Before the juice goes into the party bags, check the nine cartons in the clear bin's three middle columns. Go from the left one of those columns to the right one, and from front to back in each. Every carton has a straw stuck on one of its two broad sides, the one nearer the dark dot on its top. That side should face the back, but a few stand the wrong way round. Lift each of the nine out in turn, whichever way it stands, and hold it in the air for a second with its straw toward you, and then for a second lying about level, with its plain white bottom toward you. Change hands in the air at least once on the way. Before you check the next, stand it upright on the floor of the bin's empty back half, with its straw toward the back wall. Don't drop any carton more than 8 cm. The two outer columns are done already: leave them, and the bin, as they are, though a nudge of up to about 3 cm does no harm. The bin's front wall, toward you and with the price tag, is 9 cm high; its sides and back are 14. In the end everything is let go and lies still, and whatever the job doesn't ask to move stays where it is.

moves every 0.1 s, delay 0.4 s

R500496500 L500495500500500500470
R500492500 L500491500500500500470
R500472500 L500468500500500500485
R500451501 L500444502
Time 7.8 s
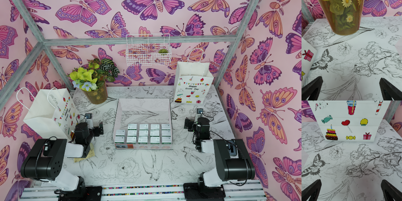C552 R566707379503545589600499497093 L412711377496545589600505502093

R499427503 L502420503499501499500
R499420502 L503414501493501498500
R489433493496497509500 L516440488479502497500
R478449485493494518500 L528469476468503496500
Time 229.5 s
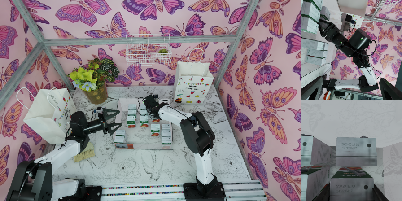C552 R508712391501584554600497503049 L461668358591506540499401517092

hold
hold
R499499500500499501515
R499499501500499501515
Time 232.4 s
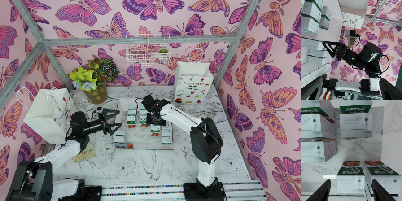C552 R506702369495595530600505499063 L461669358591507540499402518092

R502501498
R502501499
hold
hold
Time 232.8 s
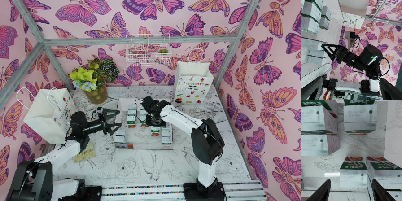C552 R505701366493596528600507500063 L461669358591507540499402518092

hold
hold
R500502501
R501504501499500499500
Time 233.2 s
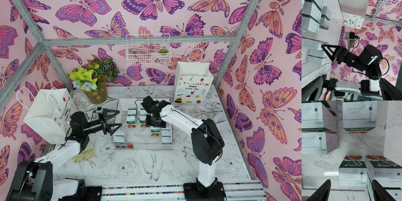C552 R506701365494596527600507500063 L461669358591507540499402518092

R501512501497500498500
R501520500495500496500
R501528500494500495500
R500535500492499494500
R499529502494499495500
R498521503496499496500
R498512504498499498500
R498507504
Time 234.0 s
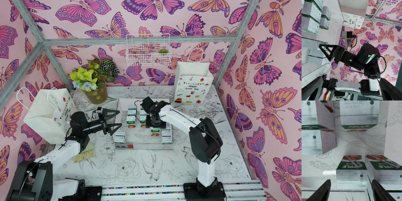C552 R506705365496597524600504500063 L461669358591507540499402518092

R498506504
R498506504
R498506504
R499506503
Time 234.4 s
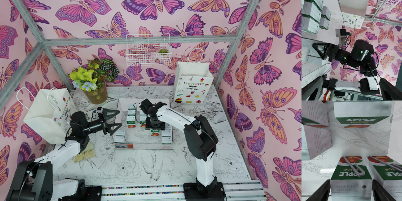C552 R506710365499598520600501500063 L461669358591507540499402518092

R500504502
R500501501
hold
hold
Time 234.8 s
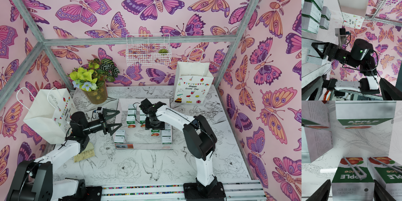C552 R505711365499598519600501500063 L461669358591507540500402518092

hold
hold
R500500501500500500493
R500501501500500500493
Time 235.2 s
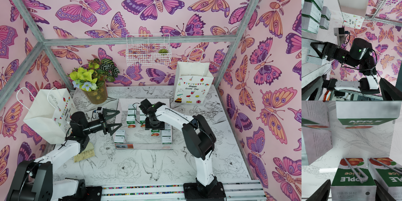C552 R505712365500598519600500501063 L461669358591507540500402518092

R500501500500500500486
R500501500500500500486
R500497499500500500486
R500493499500500500486
R500474496500500500493
R499454494500500500493
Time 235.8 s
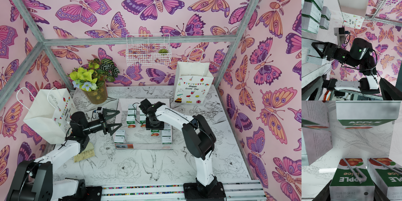C552 R505711366500598519600500501052 L461669358591507540500402518092

R499431487501500501493
R500416478
R501418464500497502490
R504423454500494502490
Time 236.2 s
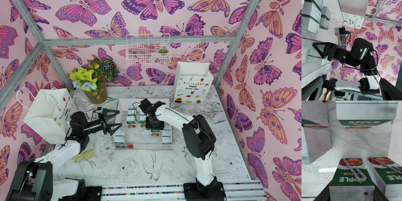C552 R505709365501598518600499501050 L461669358591507540500402518092

R504445456500478507490
R500463463500463511490
R494477476504445517490
R484483486510432523490
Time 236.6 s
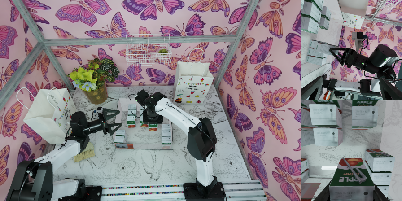C552 R502689363498598520600501504050 L461669358591507540500402518092

R478483496520426528490
R471478500528422533490
R465473500538422537490
R462468500545423540490
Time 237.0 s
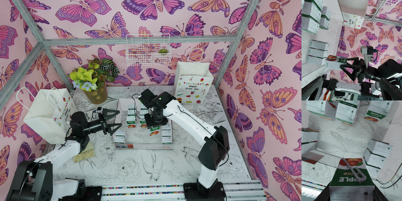C552 R503680351480597512589512545049 L461669358591507540500402518092

R463466498553427543490
R463462498558431545490
R464458497565437547490
R465454497570443550490
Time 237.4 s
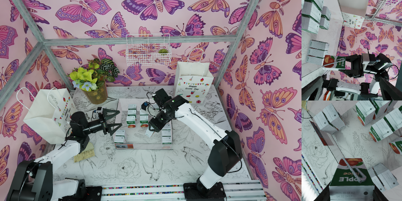C552 R501681352453588505543518588049 L461669358591507540500402518092

R469451495576450552490
R474448495579456554490
R480447494578465552490
R486447494576472550490
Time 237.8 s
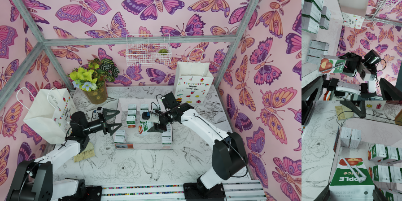C552 R492682352420561498478474594049 L461669358591507540500402518092

R492455493562479541490
R497464490551484533490
R501467488540487525490
R503467487530490519490
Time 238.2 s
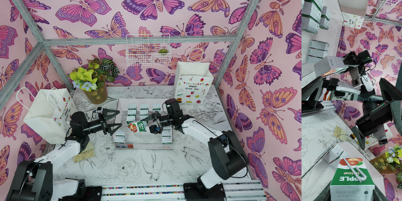C552 R487679353405530496474426562050 L461669358591507540500402518092

R504469488521493513490
R504475489514495508490
R505484491508496505490
R504488492506497504490
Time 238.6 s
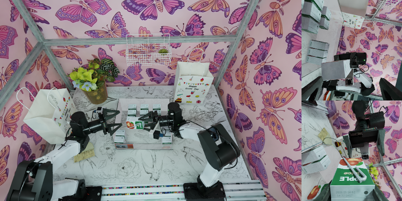C552 R484675353401508492490405529050 L461669358591507540500402518092

R504489493505498503490
R503491494504499503490
R503492496503499502490
R502492498503500502490
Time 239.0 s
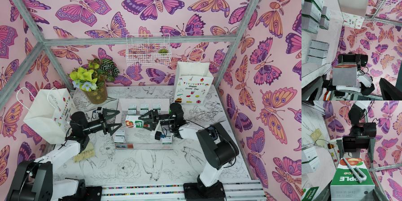C552 R484671352401502488496402518050 L461669358591507540500402518092

R501493499
R500495499
R500498500
hold
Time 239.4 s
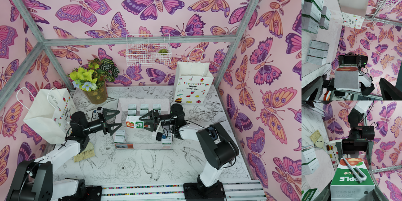C552 R485670351401501487497401516050 L461669358591507540500402518092

R500502500
hold
hold
hold
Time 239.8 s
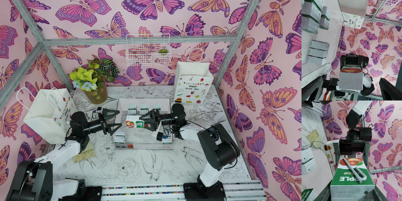C552 R485668350401499487499401513050 L461669358591507540500402518092

hold
L503500499500500500495
L507500498500500500495
L521500495500500500492
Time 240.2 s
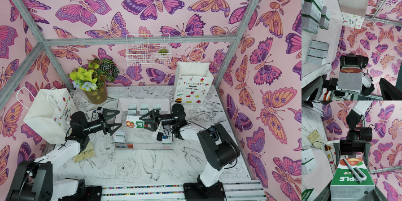C552 R486668350401499487499401514050 L461669358591507540500402518092

L534500492500501500492
L540500490500501500492
L538499493499499499492
L523499499498496499492
L513498503499496499492
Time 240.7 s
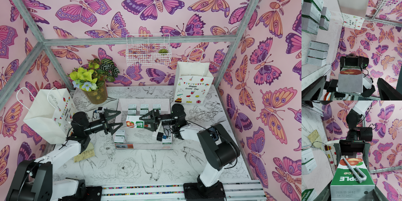C552 R486668350401499487499401514050 L464669358591507540500401517083

L504497505499496499492
L502497504499497499492
L501496503499498499492
L502496501499499498492
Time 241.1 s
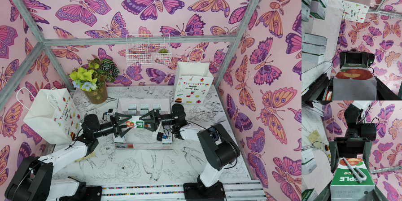C552 R485668350401500487499401514050 L476670354593508537502401517071

L502496500499500498492
L502496500499500498492
L502498500499501499492
L502499499500501500492
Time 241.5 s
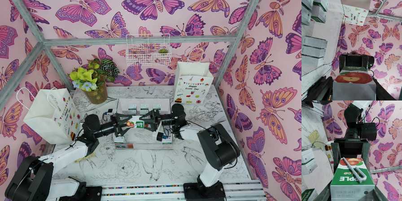C552 R485668350401500487498401514050 L476670355591508540501401517058

L502498499500501500492
L502498499500501500495
L502498499500501500506
L502498499
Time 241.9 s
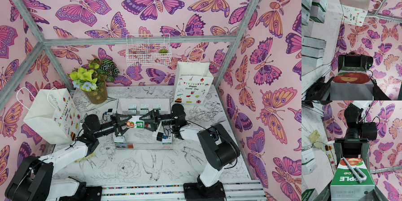C552 R485669350401500487498401515050 L476669355591507541500401517051

L502498500
L501498500
hold
hold
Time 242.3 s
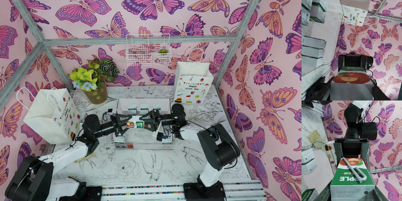C552 R486669350401500487498401515050 L476669355591507541500401517051

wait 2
R500500501500500500540 L500500500500500500490
R501500501500500500540
R512501499500500499529
R524503497498499499505 L498494502503499498490
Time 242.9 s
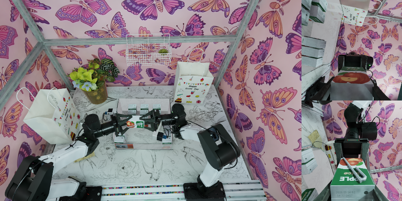C552 R486668351401500487498401515050 L476669355591508540501402517051

R534505495497499498500 L498493502505499499490
R537508493496497498500 L498493501506499500490
R526508493492495498500 L499493502519497506490
R516508495488494498500 L500493503532495512490
